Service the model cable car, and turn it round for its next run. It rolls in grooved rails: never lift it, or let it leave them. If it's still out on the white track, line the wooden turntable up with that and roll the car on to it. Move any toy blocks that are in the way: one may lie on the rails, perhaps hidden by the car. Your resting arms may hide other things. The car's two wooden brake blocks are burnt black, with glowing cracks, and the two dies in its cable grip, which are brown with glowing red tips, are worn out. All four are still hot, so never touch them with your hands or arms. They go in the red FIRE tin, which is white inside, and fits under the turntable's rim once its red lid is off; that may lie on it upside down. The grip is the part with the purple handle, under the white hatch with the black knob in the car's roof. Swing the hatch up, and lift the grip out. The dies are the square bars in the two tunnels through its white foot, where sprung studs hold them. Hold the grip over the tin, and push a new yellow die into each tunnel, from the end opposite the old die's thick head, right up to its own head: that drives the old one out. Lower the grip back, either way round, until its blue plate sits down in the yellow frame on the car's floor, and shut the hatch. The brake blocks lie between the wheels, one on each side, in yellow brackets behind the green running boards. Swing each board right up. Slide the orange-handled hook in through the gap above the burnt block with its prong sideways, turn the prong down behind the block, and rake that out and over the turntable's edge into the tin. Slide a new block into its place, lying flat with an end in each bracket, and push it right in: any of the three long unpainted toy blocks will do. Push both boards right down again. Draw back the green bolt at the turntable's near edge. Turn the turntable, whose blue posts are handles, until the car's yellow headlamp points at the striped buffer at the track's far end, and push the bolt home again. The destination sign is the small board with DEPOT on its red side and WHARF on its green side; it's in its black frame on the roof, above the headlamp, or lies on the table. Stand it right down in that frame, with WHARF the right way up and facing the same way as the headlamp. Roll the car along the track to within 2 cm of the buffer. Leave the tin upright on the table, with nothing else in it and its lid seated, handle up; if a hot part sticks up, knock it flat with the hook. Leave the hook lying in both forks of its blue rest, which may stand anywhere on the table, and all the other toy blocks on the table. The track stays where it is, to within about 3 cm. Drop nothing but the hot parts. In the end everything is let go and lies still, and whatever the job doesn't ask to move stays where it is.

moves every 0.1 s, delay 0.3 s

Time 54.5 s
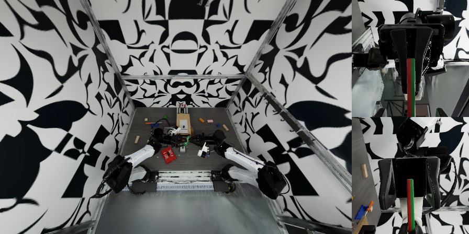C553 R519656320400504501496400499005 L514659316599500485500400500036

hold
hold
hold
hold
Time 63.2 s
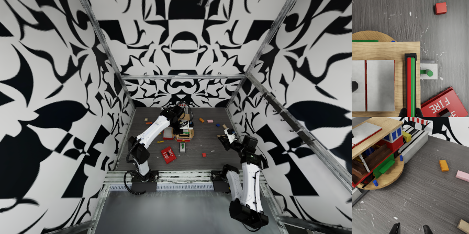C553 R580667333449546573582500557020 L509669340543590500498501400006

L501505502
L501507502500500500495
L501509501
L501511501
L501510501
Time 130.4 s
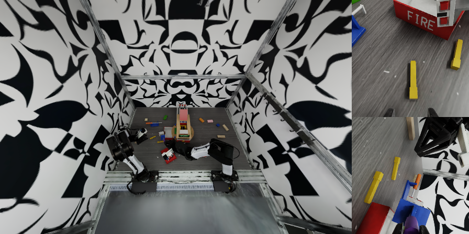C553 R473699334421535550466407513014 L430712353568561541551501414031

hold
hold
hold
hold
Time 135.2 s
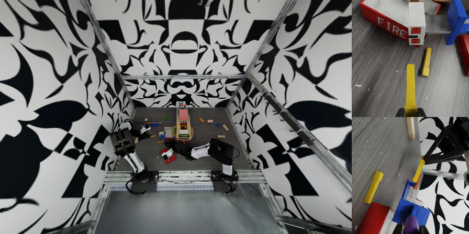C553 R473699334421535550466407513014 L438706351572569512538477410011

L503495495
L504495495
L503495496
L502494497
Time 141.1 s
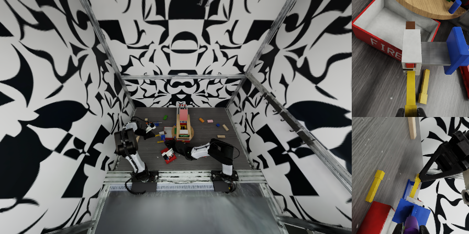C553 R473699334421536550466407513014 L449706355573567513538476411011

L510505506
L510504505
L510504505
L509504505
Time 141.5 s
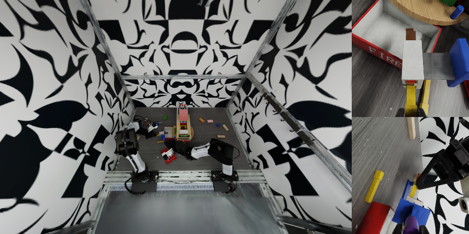C553 R473699334421536550466407513014 L452707356573567513538476411011

L508503504
L507503502500500499490
L504502501
L503502501
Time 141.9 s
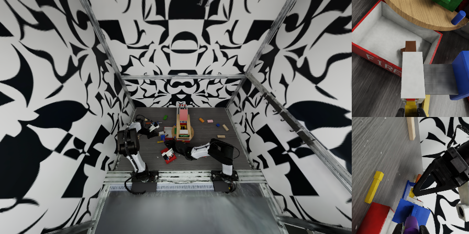C553 R473699334421536549466407513014 L456708357573567513538475411011

L502501500
L502501500
L502501500
L502501500
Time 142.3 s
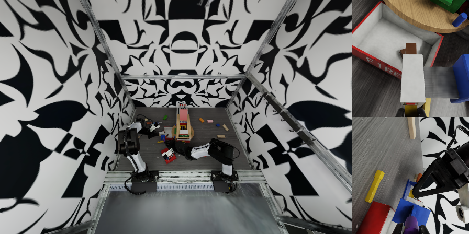C553 R473699334421536550466407513014 L456708358573567513538475411011

L502501500
L501501500
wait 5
L502501495498502499520
L502501491497504499520
L492498488497503499516
R501503500 L478495490
R501503500 L469492493499499501500
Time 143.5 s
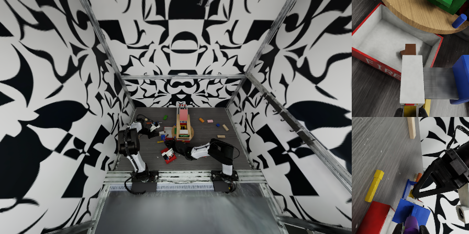C553 R473699334421535550467407513014 L457708357574566512537475411021

R502504502 L464490498500497502500
R502504502 L473492502502498502500
R502504502 L483496503502500503500
R502504502 L490499502501501503500
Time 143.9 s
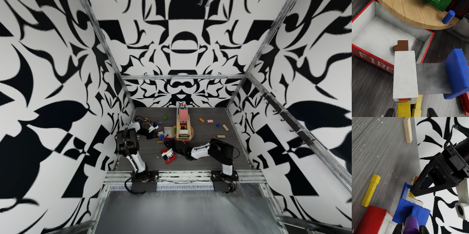C553 R472698333419534548468406512014 L453706354575565511537472411030

R502504501 L491500503501501503500
R501504500 L491500504501500503500
R501503500 L490500504501500503500
R501503500 L491501504501500503500
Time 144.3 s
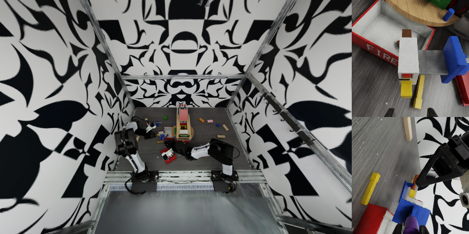C553 R472698334420534550468406512014 L450705354575565512538472412030

L492502502
L495503500
L497503498
L498502499
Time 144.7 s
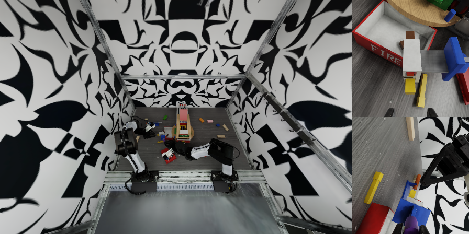C553 R473699334421535550466407513014 L449704355575565513538474411030

L498501499
hold
hold
hold
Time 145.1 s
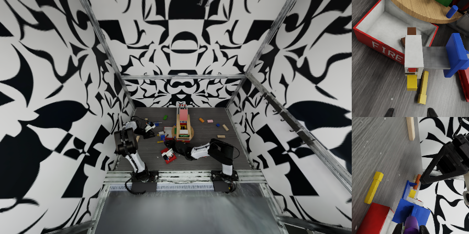C553 R473699334421535550466407513014 L448705355574566512538474411030

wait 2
L498509493515511499500
L495518486530521499500
L495526474528520497500
L498527468522515494500
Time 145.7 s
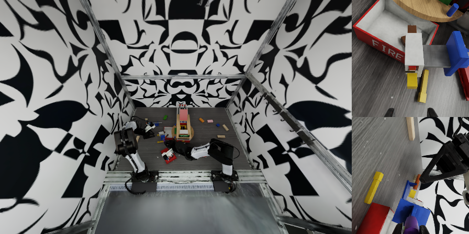C553 R473699334421535550466407513014 L447705355574566512537475410030

L502517479515510494500
L504508491511506495500
L506500500508503496500
L506499501505501496500
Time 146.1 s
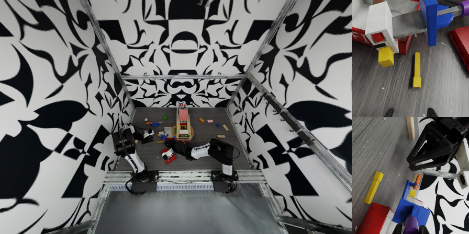C553 R473699334421535550466407513014 L444713346576563513522493403030

L507499499502500496500
L507499498501500496500
L506499498501500496500
L504499499
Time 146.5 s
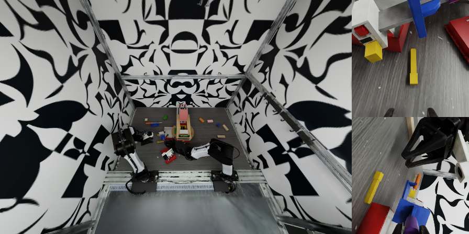C553 R473699334421535550466407513014 L444714346577562514518500402030

L503499500
hold
hold
hold
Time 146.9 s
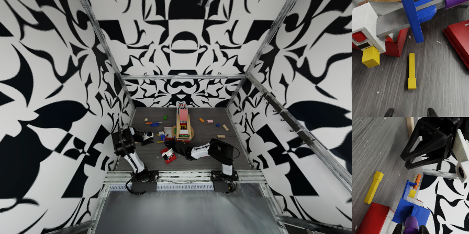C553 R473699334421535550466407513014 L445714345579559515518501402030

hold
L511514503
L522527508501500501500
L523528507
L517521509
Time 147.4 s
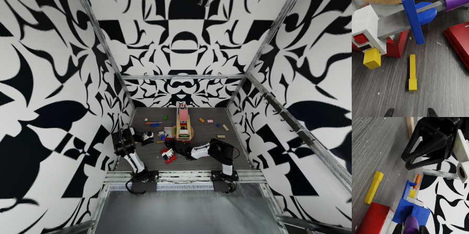C553 R473699334421535550466407513014 L445714345579559515518501402030

L507511512502497501500
L504508511501497501500
L504507507
L505506503
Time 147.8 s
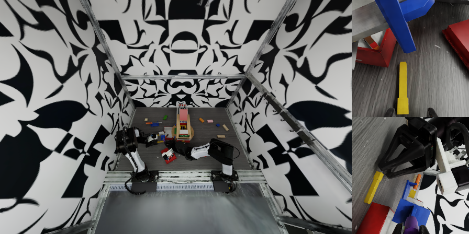C553 R473699334421535550466407513014 L453722345580559512515500401030

L503504502
L502502503
L501501503
L501500503
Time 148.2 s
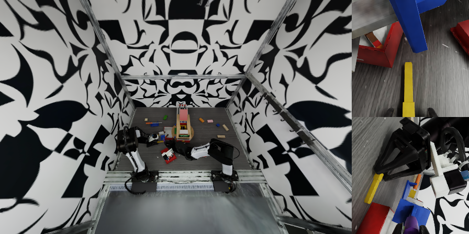C553 R473699334421535550466407513014 L454724346579559514517501401030

L501500502
hold
hold
hold
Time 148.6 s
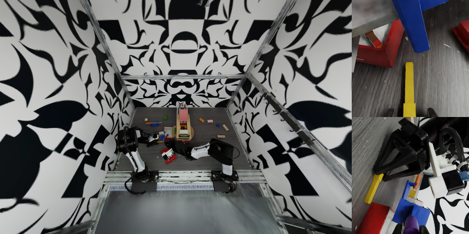C553 R473699334421535550466407513014 L454724346579560514517501402030

hold
hold
L500500500500501499471
L500500500500501499471
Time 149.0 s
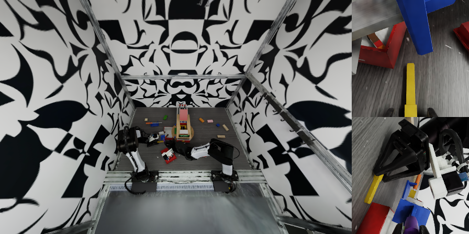C553 R473699334421535550466407513014 L455724346579560515518500402030

L500500500500501500488
L499500500500501501491
L498500500500501501491
L498500501500501501491
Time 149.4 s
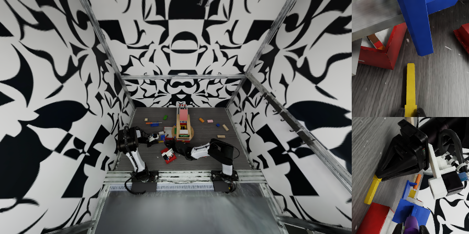C553 R473699334421535550466407513014 L455724346580559515518500402011

L498500501
L498500502
hold
hold
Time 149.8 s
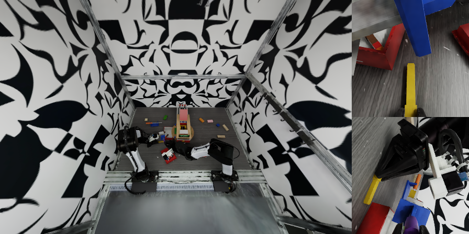C553 R473699334421535550466407513014 L455724346580558514518499402011

hold
L491494488496501500490
L483487476491503499490
L470473476488500498490
L461462481487496499490
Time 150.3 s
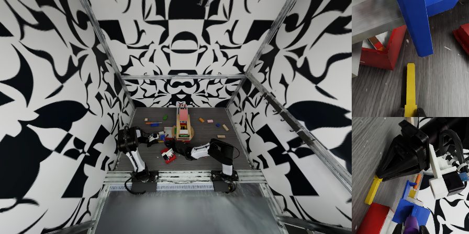C553 R473699334421535550466407513014 L455724346580559513517500401011

L461453486483492500490
L465448487479489500490
L467446502482485503490
L466447517486481506490
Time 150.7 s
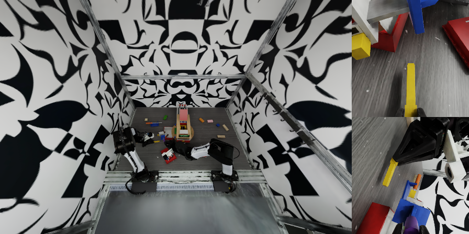C553 R473699334421535550466407513014 L444717344579560512521492402011

L492466517487485505490
L518486511487490503490
L532499500488495500490
L532503499492499500490
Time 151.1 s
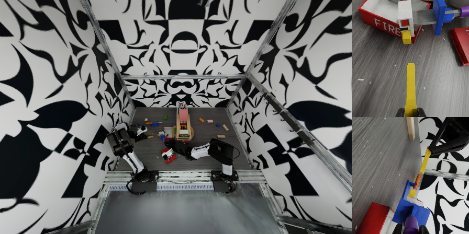C553 R473699334421535550466407513014 L431702350574565516534484407011

L516501499496497500490
L505498500499496501490
L500496500500497501490
L501495499
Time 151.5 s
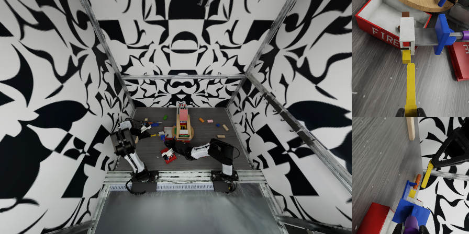C553 R473699334421535550466407513014 L440701351574567510536474410011

L501496499
L501496499
L500496499
L500498499
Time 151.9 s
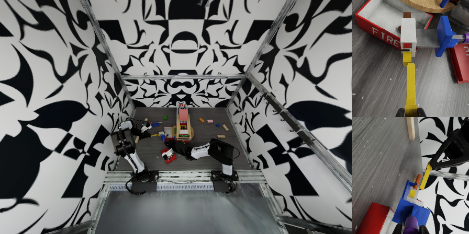C553 R473699334421535550466407513014 L441701351573567510537473411011

hold
hold
hold
hold
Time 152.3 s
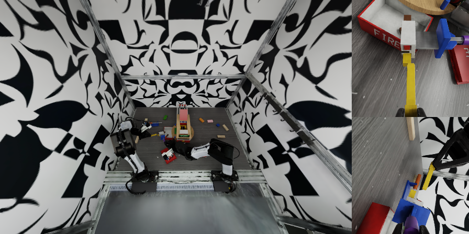C553 R473699334421535550466407513014 L441700351573568512538474411011

hold
L502501505501499501490
L505501510502499502490
L506502510
L509501508
L507501504
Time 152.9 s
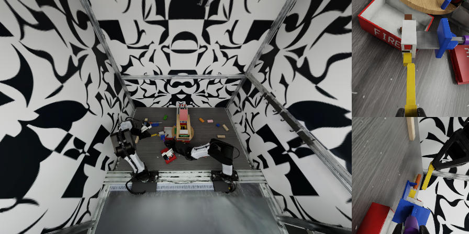C553 R473699334421535550466407513014 L441701352572568512539474412011

L506500503
L503499502
L502499503
L501499502
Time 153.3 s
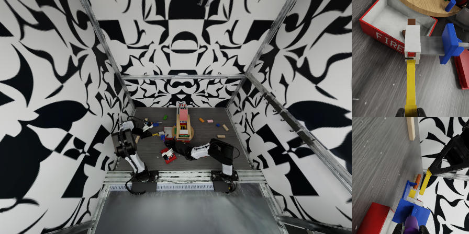C553 R473699334421535550466407513014 L443701353571569513540475412011

L501499502
L501499501
L501499501
L501499501
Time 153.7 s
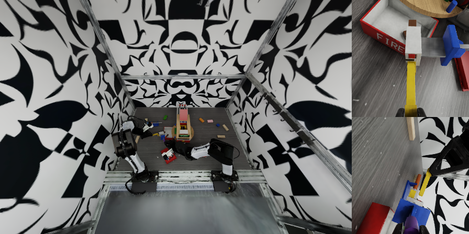C553 R473699334421535550466407513014 L443701354571569514540476412011

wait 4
L503499501500501499490
L505499502
L505499502
L504500503
L503500503
L503500504
L503500504
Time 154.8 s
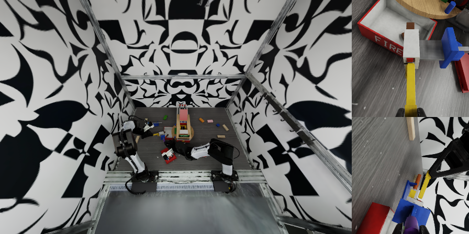C553 R473699334421535550466407513014 L445701354571569513539476411011

L504500504
L505500504
L507501503
L506500502
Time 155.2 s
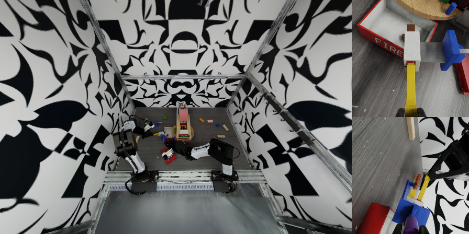C553 R473699334421535550466407513014 L446701354571569513539476411011

L504500501
R498498499 L503499501
R498498499 L502499501
R498498499 L502499501
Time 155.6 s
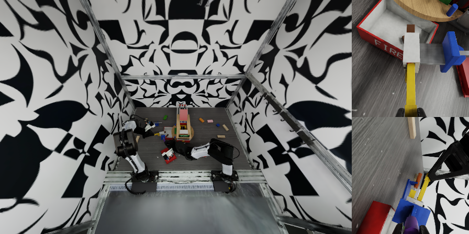C553 R473699334421536550466407513014 L447702355571569513539476411011

R499498500 L502499501
R499498500 L502499501
R499498500 L502499501
R499498500 L502499501
R499498500 L501499501
R499498500
R499498499
R499498499
R499498500 L495499498
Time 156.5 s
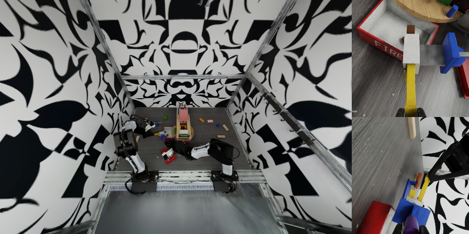C553 R473699335421536550466407513014 L447702355571569513540476411011

L489498495499500500490
R499498500 L488498495
R499498500 L488497496499500501490
L491498498
R500498502 L492499500
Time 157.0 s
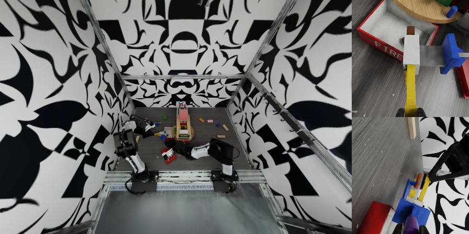C553 R473699334421536550466407513014 L447702355572569513539476411011

R500498501 L492499501
L492499501
R500499501 L492499501
R500499502 L492499502
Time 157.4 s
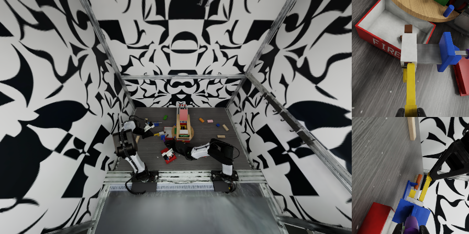C553 R473699334421536549466407513014 L446701354572568513539475412011

L493500501
L495502500
L497503498
L498504499
